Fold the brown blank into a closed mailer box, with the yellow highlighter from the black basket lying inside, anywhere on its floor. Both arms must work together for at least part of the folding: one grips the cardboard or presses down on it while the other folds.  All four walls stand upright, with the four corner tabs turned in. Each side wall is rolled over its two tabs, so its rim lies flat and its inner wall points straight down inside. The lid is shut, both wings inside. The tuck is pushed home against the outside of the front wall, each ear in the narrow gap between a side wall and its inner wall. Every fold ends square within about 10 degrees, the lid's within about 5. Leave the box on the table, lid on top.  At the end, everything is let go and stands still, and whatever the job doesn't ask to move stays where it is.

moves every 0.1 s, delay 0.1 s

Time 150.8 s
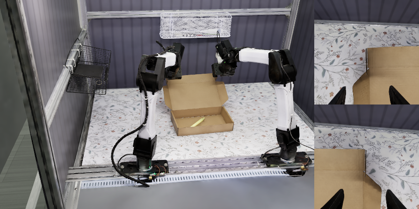C530 R579677633489574566598498518060 L512680622488573568599503515059

R499507492495483514500 L505506492500516485500
R504497494497483516500 L501498494502516483500
R504488495499483518500 L502491496505517482500
R502486494500483518500 L505490497505517482500
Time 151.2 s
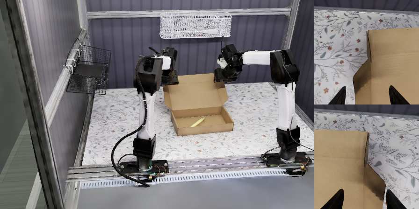C530 R581685630478579557596508526060 L511687618500578563600494507059

R500489492499482518505 L505494495505518482505
R500492491499482517505 L505495495504518482505
R504495492498484516500 L502497494503515484500
R508496492498486515500 L499497495503513485500
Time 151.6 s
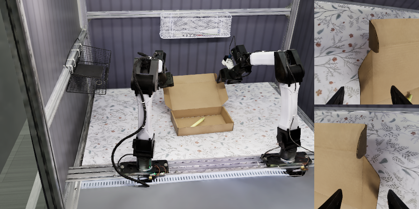C530 R585687628458577548589526536065 L508690614522577560597476496064

R501498496497489511500 L506500501501511488500
R493502500495491509500 L512502507499509490500
R485508502493493506500 L516507512497507492500
R483515504490494504500 L515514514493505494500
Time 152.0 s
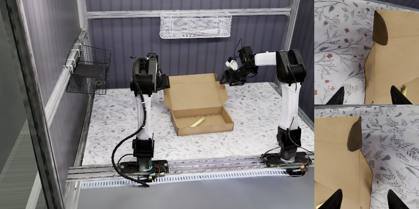C530 R588688628449575542585536540065 L506692613532576556594466492064

R487520504489497500500 L511515513491502497495
R490520503488499498500 L508513510490499500495
R492511501490502494495 L508506506490497504494
R496504500492505490495 L506502503491494508494
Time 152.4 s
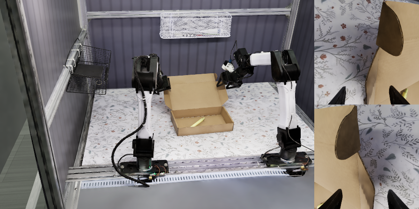C530 R585694630449579534584538538065 L508697616534580550593464494060

R498501497494507486494 L505500500491493512494
R500501495495508484494 L503501498490492514494
R502505495494509482494 L500503497489491515494
R504507495493510481494 L498505496489490516494
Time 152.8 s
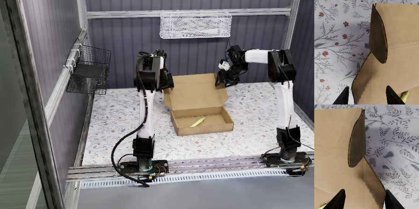C530 R582692630462586534591528532055 L511696616521586545597475501050

R505508496493510481494 L497506495488490516494
R506508494492509481494 L498506494488491517494
R506507493492509481494 L499506495488491516494
R506507492492508481494 L499506494488492516494
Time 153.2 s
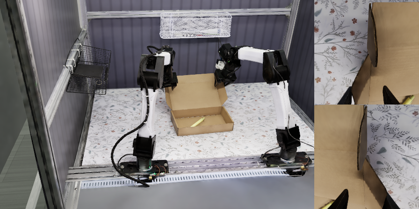C530 R581692629480592533596512524047 L512695616505592539599491510041

R504507494493506484494 L499506496490494512494
R503507496494505488494 L499505497492495509494
R502506498495504491494 L499505498493496507494
R501506499496503493494 L501505500495497506494
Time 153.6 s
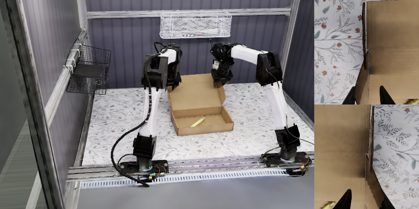C530 R579692629493595531598501519039 L513695616494594533599501515033

R499505500497502494494 L502505501495498505494
R500506498497501496494 L502506500496499504494
R501506498497501497494 L500506499496499503494
R503506497497501497494 L499506498497499502494
